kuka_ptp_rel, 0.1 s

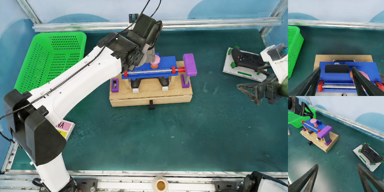R joints -20 67 61 -47 -44 -43, 306 -292 241, 64 51 -58, 62 -79 0, 91. L joints -38 112 104 -46 -29 -32, 443 64 216, 71 7 -70, 8 -100 -2, 73. Camera 2 6 708, 47 5 -88, 2 -100 -5

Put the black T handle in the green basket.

L: PTP_REL {A1 0.05, A2 0.00, A3 -0.02, A4 0.00, A5 0.02, A6 0.03}
L: GRIP(72.3)
